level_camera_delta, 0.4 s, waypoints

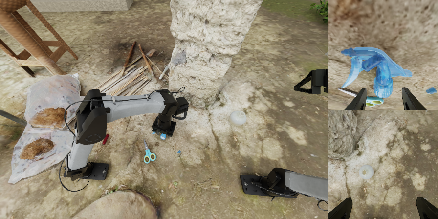R 478 306 263, 4 88 48, 99 1 -10, 92. L -25 585 215, -8 97 -21, 95 1 -32, 52. Camera 622, -3 84 54, 100 4 0

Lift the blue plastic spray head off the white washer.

R500500500 L497513497500500501499
